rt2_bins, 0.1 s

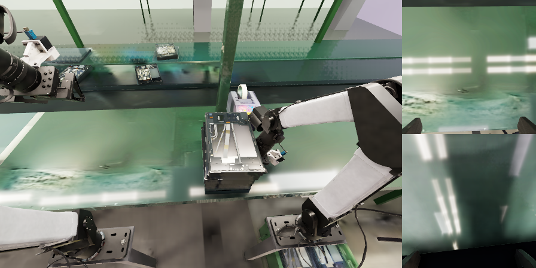R 231 -186 20, -8 32 -95, -100 3 9, 94. L 286 351 316, 48 -2 -88, -2 -100 1, 95. Camera -89 15 580, 66 -5 -75, -7 -100 1

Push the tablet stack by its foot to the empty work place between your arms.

0 121 124 129 124 133 128 0 128 128 128 128 128 128 0
